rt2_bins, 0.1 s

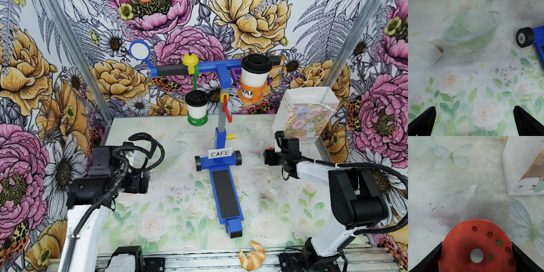R 438 -269 57, 72 4 -70, 4 -100 -2, 72. L 234 296 236, 57 -8 -82, -14 -99 0, 94. Camera -109 72 860, 64 -2 -77, -3 -100 0

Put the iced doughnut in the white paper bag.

0 129 128 132 128 126 126 68 128 128 128 128 128 128 0
